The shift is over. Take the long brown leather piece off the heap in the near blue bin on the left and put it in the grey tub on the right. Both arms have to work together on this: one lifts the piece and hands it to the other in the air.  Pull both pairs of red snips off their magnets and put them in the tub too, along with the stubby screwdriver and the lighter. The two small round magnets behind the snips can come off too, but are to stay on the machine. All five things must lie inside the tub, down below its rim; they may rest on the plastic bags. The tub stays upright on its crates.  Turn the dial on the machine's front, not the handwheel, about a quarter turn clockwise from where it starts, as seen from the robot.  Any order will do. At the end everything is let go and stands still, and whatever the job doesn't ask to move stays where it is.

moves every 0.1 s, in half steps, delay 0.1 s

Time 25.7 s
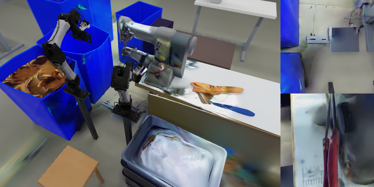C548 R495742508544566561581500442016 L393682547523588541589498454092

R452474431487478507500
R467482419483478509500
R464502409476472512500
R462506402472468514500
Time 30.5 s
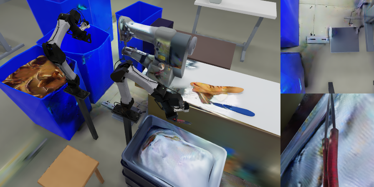C548 R555734397545588484503481402016 L393682547523588541589498454092

R528526441491510483500
R530526435489510479500
R530536422487514477500
R525530438491512483500
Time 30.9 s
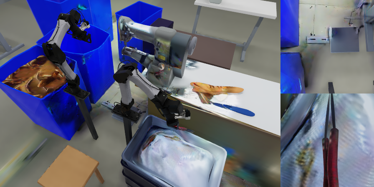C548 R557740387548585477494476403016 L393682547523588541589498454092

R527530442489512481500
R528530438487512477500
R524544425485516476500
R518534441487512480500
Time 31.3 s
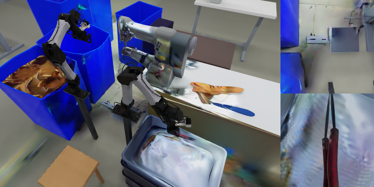C548 R559747378549581469486472405016 L393682547523588541589498454092

R520534445486512479500
R521534446484514475500
R518552438484516475500
R511540453489514479500
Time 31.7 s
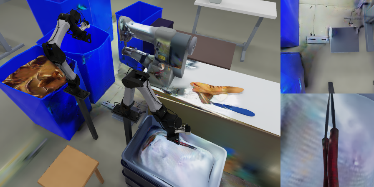C548 R559756370550577461479468408015 L393682547523588541589498454092

R513534454487514477500
R517522455485514473500
R516530457487514475500
R505532464490514480500
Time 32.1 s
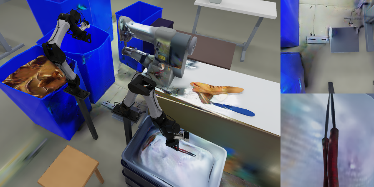C548 R559765364551573455472465411015 L393682547523588541589498454092

R508518470490512480500
R511508476493508480500
R511506483495506481500
R507510488497506485500
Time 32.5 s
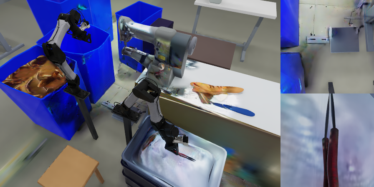C548 R560769361551570450467463413015 L393682547523588541589498454092

R505510494498504486500
R504512495499504489500
R504512495499504489500
R501514496499504489500
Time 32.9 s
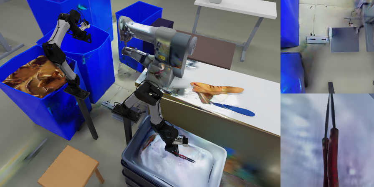C548 R560772360552569449466462414015 L393682547523588541589498454092

R502508497499502489500
R502502497499502489500
R501500498500502490500
R500500500502502491500
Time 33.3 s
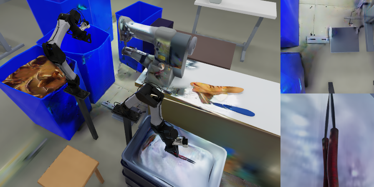C548 R560773360552568448465462414015 L393682547523588541589498454092

R500500500502502491500
R500500500502502491500
R499500502503502492500
R502500501502500494500
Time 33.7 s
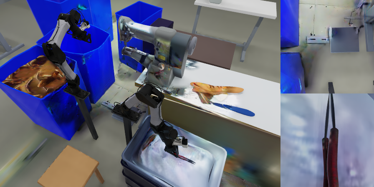C548 R560773359553567447463462415015 L393682547523588541589498454092

R503498502
R505500504
R504500505
R502502504
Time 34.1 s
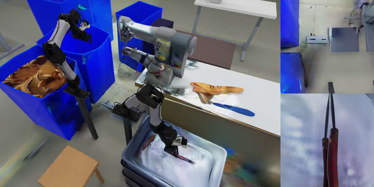C548 R560773359554566447462463415015 L393682547523588541589498454092

R502502504
hold
R500502503500498500516
R500500500500500500516
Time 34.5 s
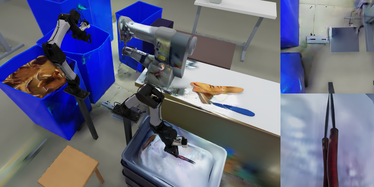C548 R560773359554566448462464415020 L393682547523588541589498454092

R500500500499500502511
hold
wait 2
R500458510504496501500
R500414520510492500500
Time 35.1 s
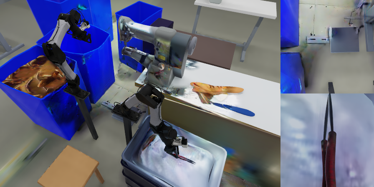C548 R560773360554566448462464415030 L393682547523588541589498454092

R503378545521482496500
R510356563529474492500
R502380590538470494500
R492412610548466499500
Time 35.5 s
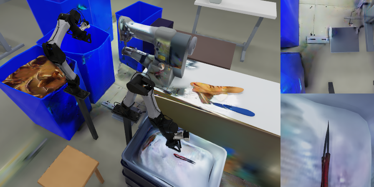C548 R562752366563566458469472409030 L393682547523588541589498454092

R486438613547468501505
R488444611544470498505
R490448605540472498500
R489448603536474495500
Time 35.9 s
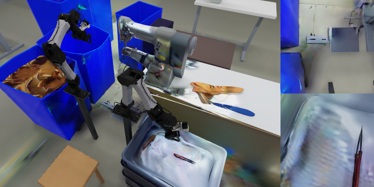C548 R560744379567571480481490402035 L393682547523588541589498454092

R490448608535474494500
R490446608533474493500
R486450610533474493508
R481458614535474494508
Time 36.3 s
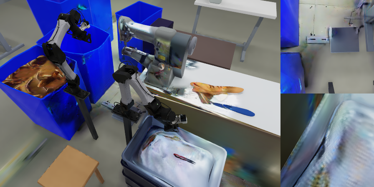C548 R559737392571570497493504400038 L393682547523588541589498454092

R475462617536474495500
R478476591528480499500
R476476590528480499500
R474476596530480498500
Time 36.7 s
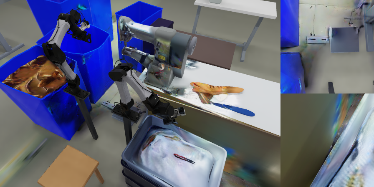C548 R558734404573568512502515401042 L393682547523588541589498454092

R470470611532476497500
R476472587525482497500
R476470587528482496508
R472474592530480498508
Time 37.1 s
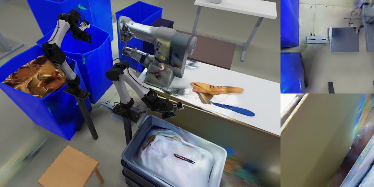C548 R556731415573564525511525404046 L393682547523588541589498454092

R466470607532476497500
R471472584525480497500
R469472582527482498500
R466474587530480498500
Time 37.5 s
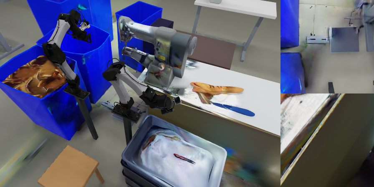C548 R554728426571559538520535408050 L393682547523588541589498454092

R461470604532476497500
R469472580525482497500
R469468577525482497505
R466468580526480495505
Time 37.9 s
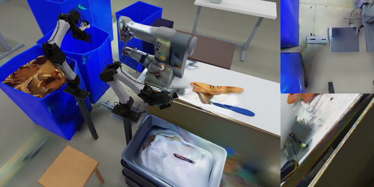C548 R550726438568554550528545415052 L393682547523588541589498454092

R461466596530476493500
R471468571525482491500
R470466568525484491500
R468464571526482489500
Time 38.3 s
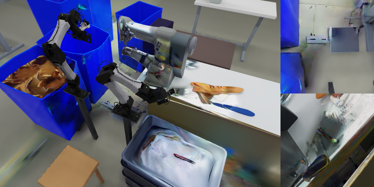C548 R545724449563547562535554423054 L393682547523588541589498454092

R460462588529478489500
R469464567523482490500
R470462562523484490500
R466462567524484488500
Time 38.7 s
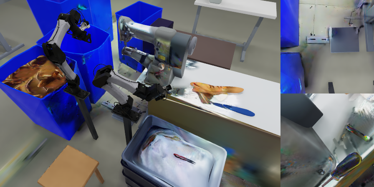C548 R540722460559539571542561433054 L393682547523588541589498454092

R457462583528480486500
R468464561521484489500
R476462555523488487500
R478460559524488485500
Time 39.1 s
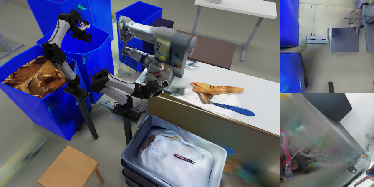C548 R534721471551529581550567444054 L393682547523588541589498454092

R466464570525486487500
R477462553523492487500
R501460541517500488500
R516466535513504487500
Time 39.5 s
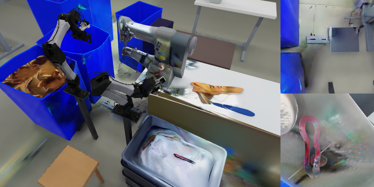C548 R527719481543520588556571457054 L393682547523588541589498454092

R520474536509504489500
R518478532507504490500
R520472523507506488500
R518462519509506485500
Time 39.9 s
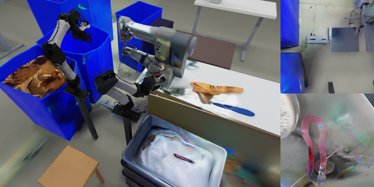C548 R529721487541520589555572458054 L393682547523588541589498454092

R517464518508506486500
R515466519508504486500
R515466519507504488500
R517466518507504488500
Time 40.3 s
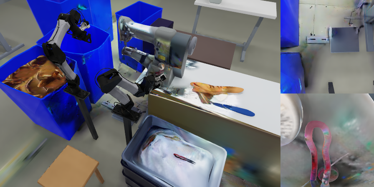C548 R529721490542518589555573459054 L393682547523588541589498454092

R516464512507504488500
R515460507507504485500
R514460505507504485500
R512460504505504486500
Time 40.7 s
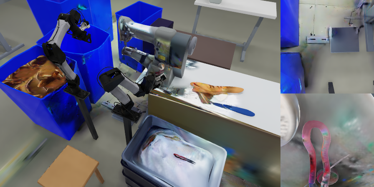C548 R530721491542518589556572459054 L393682547523588541589498454092

R512464504504502488500
R510466503506502489500
R508472503505502491500
R503482500502502494500
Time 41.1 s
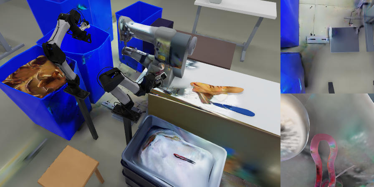C548 R531718491544515589558571460054 L393682547523588541589498454092

R500490500
R500496500
R500504500
R499508502
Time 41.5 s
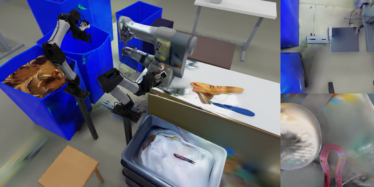C548 R531716491545512589560570460054 L393682547523588541589498454092

R499508502
R499508502
R500508500
R500508500
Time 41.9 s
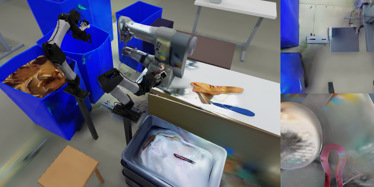C548 R531716491545512589560570460054 L393682547523588541589498454092

R500508500
R500506500
R500506500
R500506500
R500504500
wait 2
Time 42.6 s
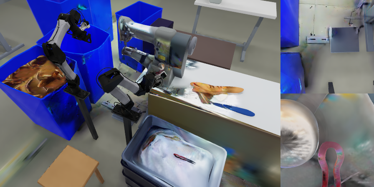C548 R531717491544514589559570460054 L393682547523588541589498454092

hold
hold
R507500508
R512502517
R514502521
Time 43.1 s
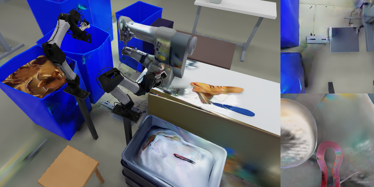C548 R532718492544516589557571459054 L393682547523588541589498454092

R515494519
R515484517505500494500
R516480515506500492500
R515480517506502492500
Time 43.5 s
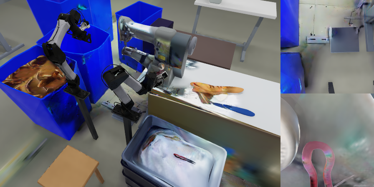C548 R533720495543518589556571458054 L393682547523588541589498454092

R512484517505502494500
R510484513506502495500
R511484506506502495500
R508484503506502495500
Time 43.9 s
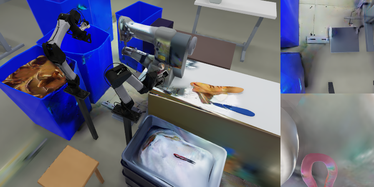C548 R535720497543518589557571458054 L393682547523588541589498454092

R504484501506500495500
R504482501506500495500
R504484501506500495500
R502484501506500495500
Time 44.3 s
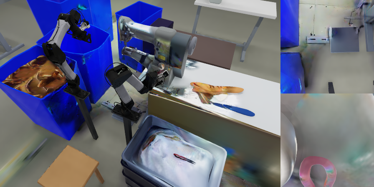C548 R535720498543517589557571458054 L393682547523588541589498454092

R502486501505500496500
R500490500
R501496498
hold
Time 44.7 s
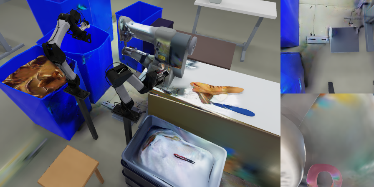C548 R535718498544514589558571460054 L393682547523588541589498454092

hold
hold
R497504500
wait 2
R498502499500500500494
R498502499500500500494
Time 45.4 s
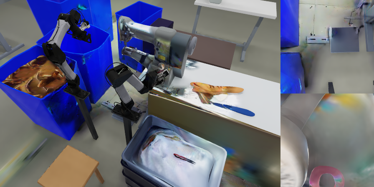C548 R535718498544514589558571460052 L393682547523588541589498454092

R498502499500500500488
R498502499500500500488
R498502499500500500488
R498504499500500500488
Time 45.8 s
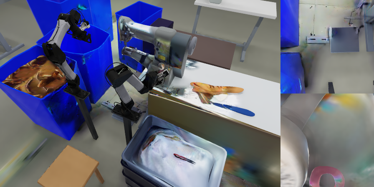C548 R535718498544514589558571460036 L393682547523588541589498454092

R497504500499500502488
R497504500499500502488
R498506499499500502488
R500506497499502502488
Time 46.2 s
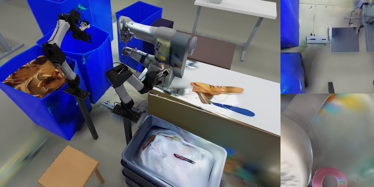C548 R535717498543513589559571461024 L393682547523588541589498454092

R500506497499502502488
R498506499499500502494
R500506497499500502494
R491506478499500502494
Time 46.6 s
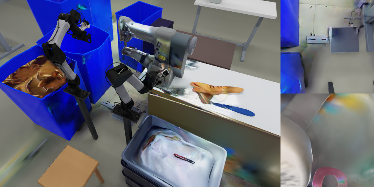C548 R535717498543513589559571461023 L393682547523588541589498454092

R482506461496500502504
R478508437495502504500
R477508425494500505500
R492510426489498511500
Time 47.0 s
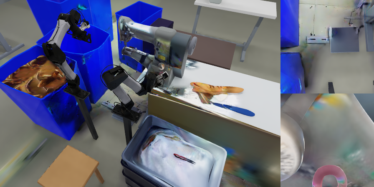C548 R535717489548513587556571458023 L393682547523588541589498454092

R503520427483498519500
R509528429478496526500
R515520431478494526500
R517510432479494524500
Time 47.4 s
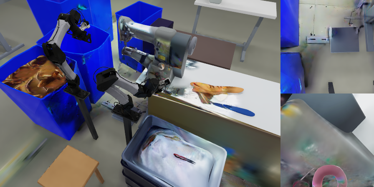C548 R539720475552526581545572448023 L393682547523588541589498454092

R516512434478494526500
R500514460486490522500
R497518458486492525500
R499516449486494525500
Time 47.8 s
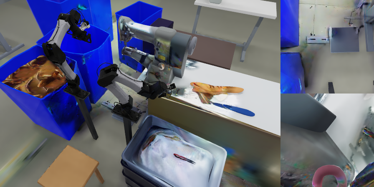C548 R544723465551540576536571439023 L393682547523588541589498454092

R512508431483498525500
R512506426482498524500
R503512427482498527500
R495516428481498528500
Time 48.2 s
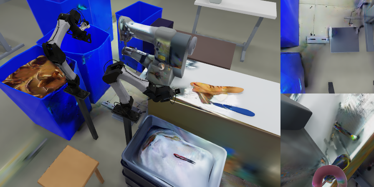C548 R550724451550553569525568431023 L393682547523588541589498454092

R490520424480500530500
R487520422480502530500
R484520422481502531500
R480520421481504531500
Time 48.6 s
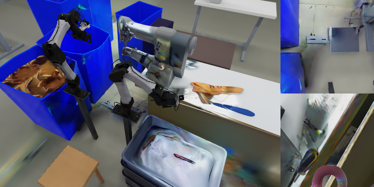C548 R552728437546566560513562422023 L393682547523588541589498454092

R475520421481504531500
R472518421481504531500
R471520420483504532500
R468520420483504532500
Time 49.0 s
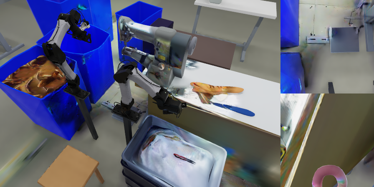C548 R552732423541577549501553415023 L393682547523588541589498454092

R464520419483506532500
R466512449489502527500
R465514450489502527500
R466518446488504529500
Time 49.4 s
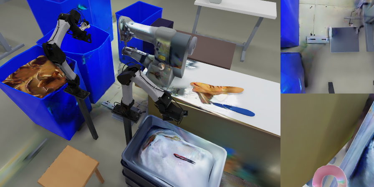C548 R550735411534586539492544410023 L393682547523588541589498454092

R465522428487508530500
R462528421484508533500
R462530421484508533500
R462532428484508533500
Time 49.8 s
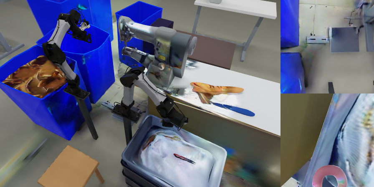C548 R548740398526593527482533407023 L393682547523588541589498454092

R462538431485508536500
R464544432483508535500
R467544434483510535500
R469552438483512532500
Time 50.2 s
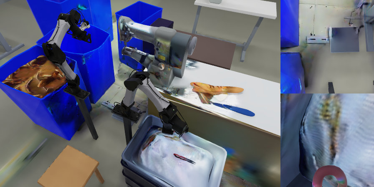C548 R545748388513598517474520406023 L393682547523588541589498454092

R476558436480512530500
R480564437480514530500
R482570438478516529500
R483572439478516529500
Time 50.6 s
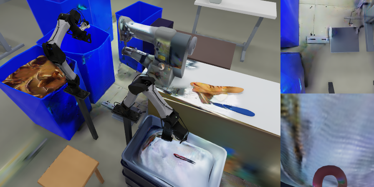C548 R542759380501600508468507406023 L393682547523588541589498454092

R485570443478516526500
R488572453483512522500
R490568464487510517500
R494548475490508513500
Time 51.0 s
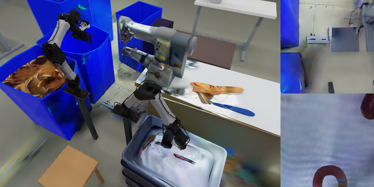C548 R541772373491600499463496407023 L393682547523588541589498454092

R495542484494506508500
R495538491498504506500
R491540498500502507500
R490538500501502508500
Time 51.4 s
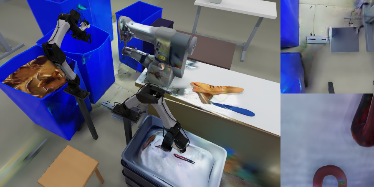C548 R541775372490599496461493408023 L393682547523588541589498454092

R490544500501502508500
R488548499500502507500
R488552499500502507500
R488552499500502507500
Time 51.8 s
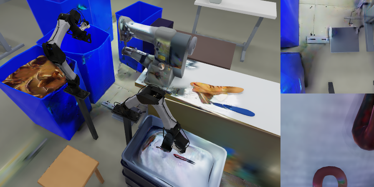C548 R541777372490599497461493408023 L393682547523588541589498454092

R490554500501502506500
R490554500501502506500
R490550500501502506500
R490550500501502506500
